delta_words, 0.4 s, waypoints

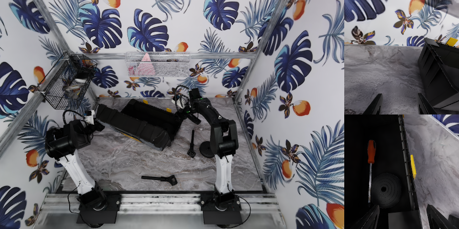R 33 753 607, -64 72 28, 52 14 84, 68. L -465 812 614, 44 19 88, 88 -26 -38, 50. Camera 894, 0 78 63, 100 0 0

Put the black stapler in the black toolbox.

R right 128 down 11 away 31 tipaway 7 cw 10 tipright 4 open 1 L right 0 tipaway 0 close 1
